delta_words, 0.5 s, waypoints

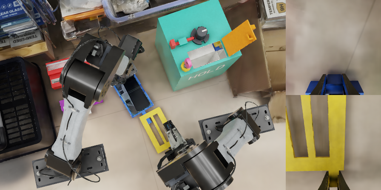R 120 1140 6, -8 98 18, 89 -1 46, 14. L -82 1137 273, -7 99 14, 86 -1 52, 27. Camera 1157, 0 99 17, 100 0 0

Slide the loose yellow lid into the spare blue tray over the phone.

R left 14 up 5 away 4 ccw 3 tipleft 2 close 14 L left 1 tipaway 0 close 27
